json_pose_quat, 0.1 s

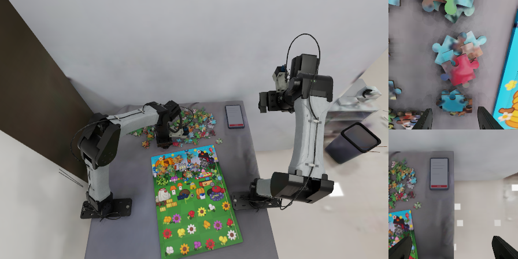R 266 -353 300, 46 0 -89, -1 -100 -1, 92. L 281 71 26, -1 1 -100, -99 -13 1, 52. Camera -163 -49 876, 51 -2 -86, -5 -100 -1
{"right": {"position": [0.266, -0.353, 0.300], "rotation": [0.004, -0.972, 0.006, -0.236], "gripper": 0.092}, "left": {"position": [0.281, 0.071, 0.026], "rotation": [0.002, -0.752, 0.659, 0.007], "gripper": 0.052}}

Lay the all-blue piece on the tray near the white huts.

{"left": {"position": [0.284, 0.067, 0.025], "rotation": [0.001, -0.745, 0.667, 0.004]}}
